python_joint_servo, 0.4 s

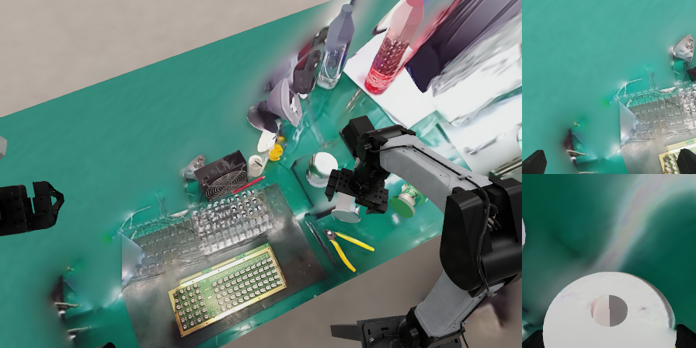R joints 10 109 73 -60 -6 36, 304 -238 46, -13 9 -99, -44 -90 -2, 94. L joints 14 75 96 -83 6 11, 271 360 320, 48 1 -88, 3 -100 1, 94. Camera 56 9 817, 41 -4 -91, -11 -99 0
right.servo_j([0.176, 1.908, 1.273, -1.054, -0.105, 0.623])
right.gripper.move(0.094)
left.servo_j([0.246, 1.316, 1.672, -1.442, 0.111, 0.186])
left.gripper.move(0.094)

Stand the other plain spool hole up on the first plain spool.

right.servo_j([0.186, 1.932, 1.269, -1.057, -0.102, 0.628])
left.gripper.move(0.095)
